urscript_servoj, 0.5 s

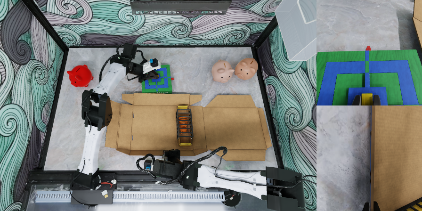R joints 81 83 42 -27 22 -17, 111 -20 64, 43 29 -86, 90 -1 45, 3. L joints -16 150 130 -45 49 59, 514 25 64, 5 -81 -59, -100 -7 0, 12. Camera 39 10 893, 35 0 -94, 0 -100 0
servoj([1.4113, 1.4465, 0.7404, -0.4738, 0.3782, -0.3025]) # right
rq_move(248) # right
servoj([-0.2734, 2.6217, 2.2739, -0.7935, 0.8571, 1.0237]) # left
rq_move(224) # left

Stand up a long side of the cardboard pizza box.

servoj([1.1010, 1.5749, 0.9283, -0.6920, -0.1521, -0.5053]) # right
rq_move(255) # right
servoj([-0.2738, 2.6040, 2.2673, -0.8234, 0.8933, 1.0467]) # left
rq_move(255) # left
